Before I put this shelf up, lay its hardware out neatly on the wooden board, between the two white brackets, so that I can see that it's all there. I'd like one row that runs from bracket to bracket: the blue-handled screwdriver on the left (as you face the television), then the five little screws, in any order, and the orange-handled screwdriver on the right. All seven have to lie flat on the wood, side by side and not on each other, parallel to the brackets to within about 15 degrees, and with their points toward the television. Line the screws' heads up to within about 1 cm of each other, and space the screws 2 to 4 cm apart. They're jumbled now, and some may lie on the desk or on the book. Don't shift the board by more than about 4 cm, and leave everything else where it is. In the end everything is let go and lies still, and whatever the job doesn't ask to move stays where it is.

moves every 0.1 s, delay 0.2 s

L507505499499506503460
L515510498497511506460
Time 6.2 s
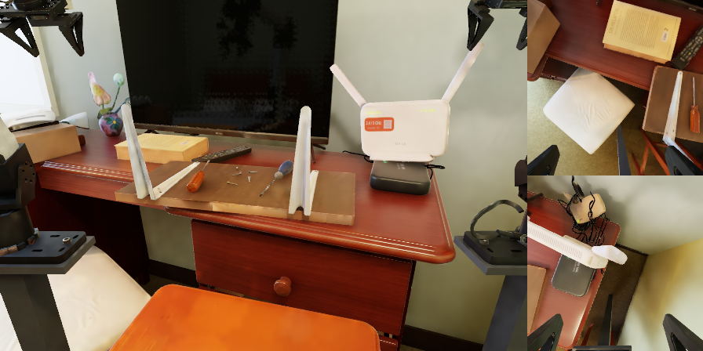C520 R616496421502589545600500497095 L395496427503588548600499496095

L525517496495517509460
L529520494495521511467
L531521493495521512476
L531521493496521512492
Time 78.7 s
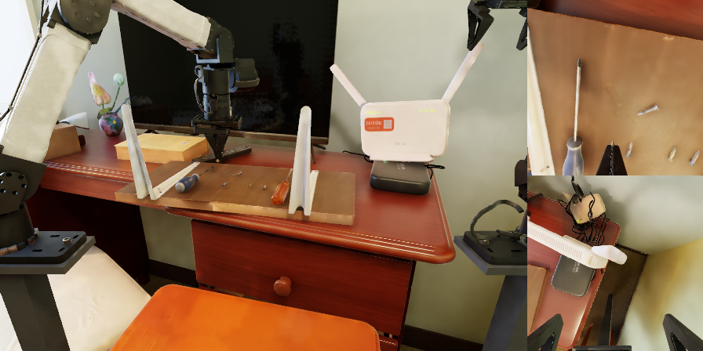C520 R616496421502589545600500497095 L473556427497600504599504490002

L506505494505510494499
L507504497504509495499
L509497500505508494499
L510494502505506494499
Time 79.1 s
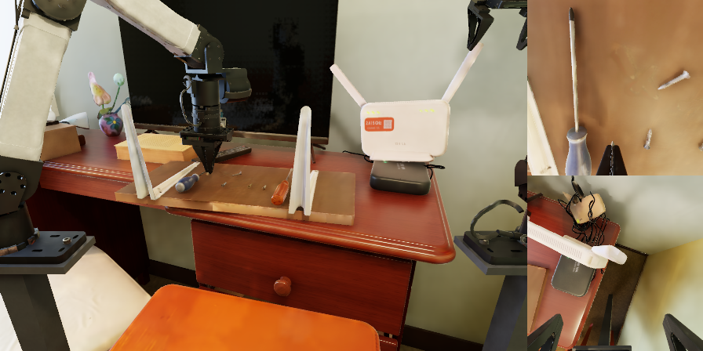C520 R616496421502589545600500497095 L469561419497600504598504482002

L510493503504505494499
L510494503504504495499
L509495503503504496499
L508497502503504496499
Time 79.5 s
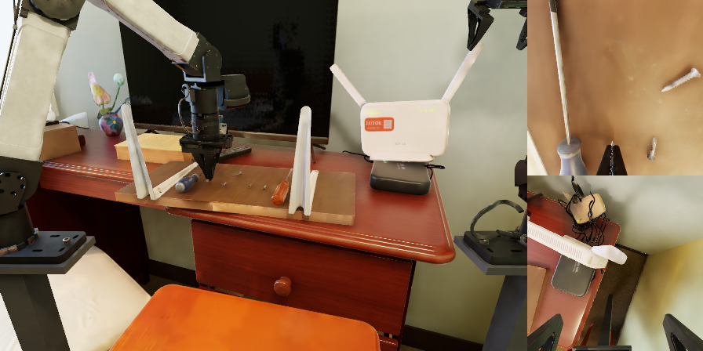C520 R616496421502589545600500497095 L470564419499600506598503479002

L508498501503504497499
L507498501502503497499
L507495501502503497499
L507494502502503497499
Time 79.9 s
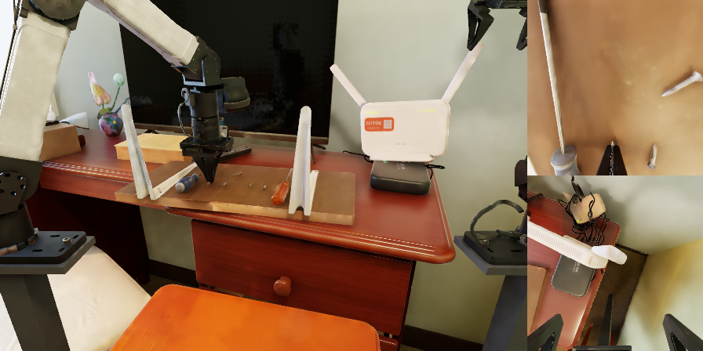C520 R616496421502589545600500497095 L470566419500600507598502478002

L507494501502503497499
L507494501502503497499
L507494501502503497499
L506494501502503498499
L505494501
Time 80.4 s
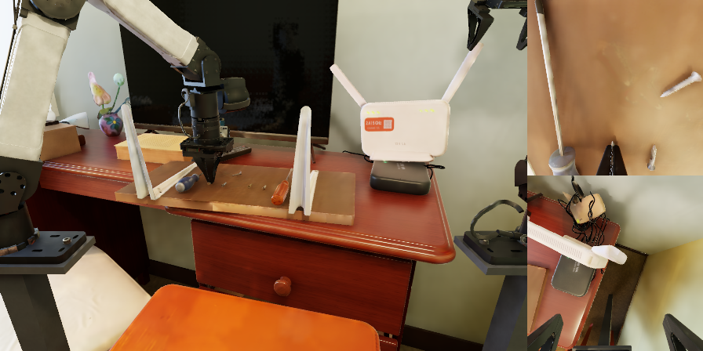C520 R616496421502589545600500497095 L470566419500600507597501478002

L502495500
L501495501
L500495501
L500496501
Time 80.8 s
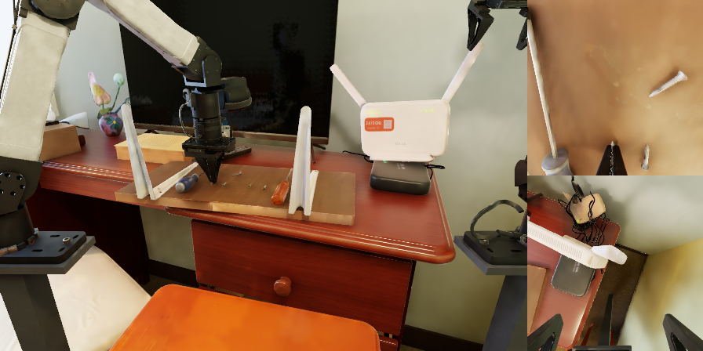C520 R616496421502589545600500497095 L472566419502600508597500475002

L500497501
hold
hold
R490504501498495499460 L500499501500499500514
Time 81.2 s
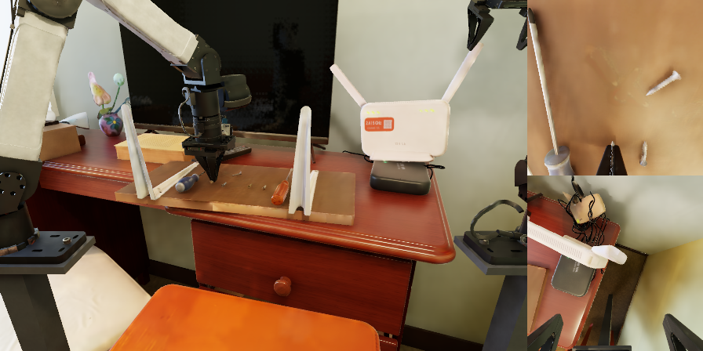C520 R616496421502589545600500497095 L472565419502600509597500475002

R480508501497489497460 L500499501500499500514
R468513502495484496460 L500488501500499500510
R462518502494482496468 L500477501
R467518502495484496478 L500472500
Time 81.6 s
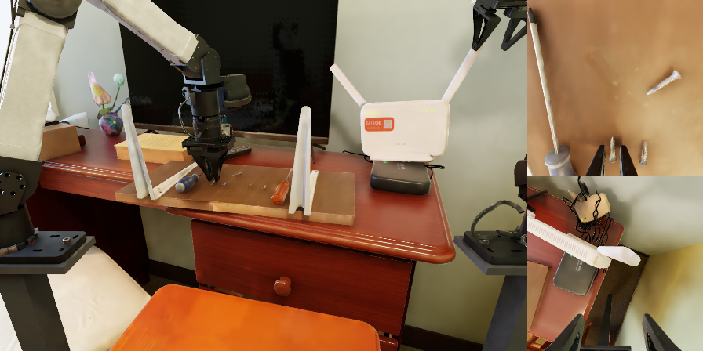C520 R613497422500590544600499503052 L472565419502600508597500475015

R467519503495486496493 L492472501
R466519505496486495500 L483477501497500502500
R462519506497485496500 L477480502496500503500
R475515505498490497500 L481487502496500502500
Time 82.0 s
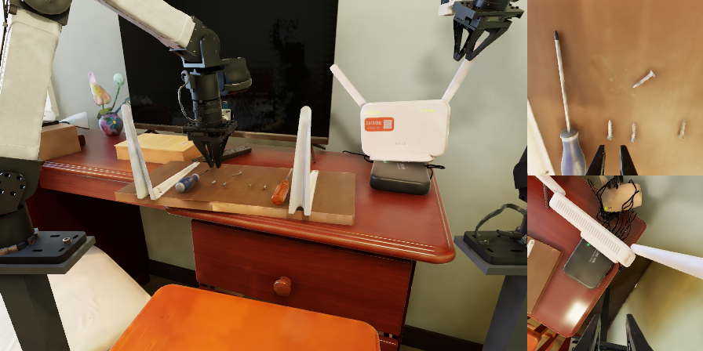C520 R600502421494592539597497522025 L473556420504599510597499475015

R475515506498491497500 L474488505497500502500
R471515506498490497500 L468487506497501501500
R461519506497486497500 L461484510496501501500
R472516505498491498500 L469488507497501501500
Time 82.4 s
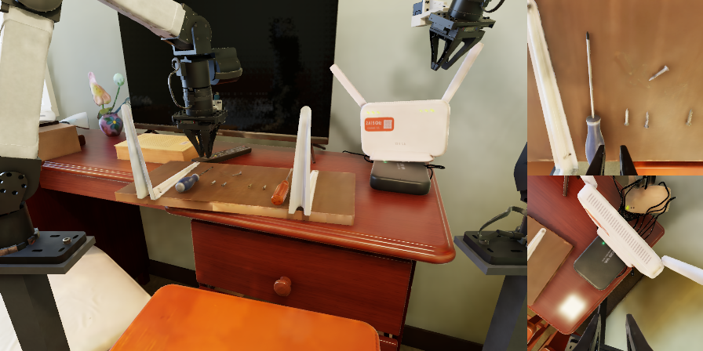C520 R590506422491593535593495537025 L467550422502600508597500476015

R473516505498491498500 L469490506496502501500
R470515505499490498500 L468491506496503501500
R462518506498487498500 L463488509496503501500
R470516505498490498500 L469489509
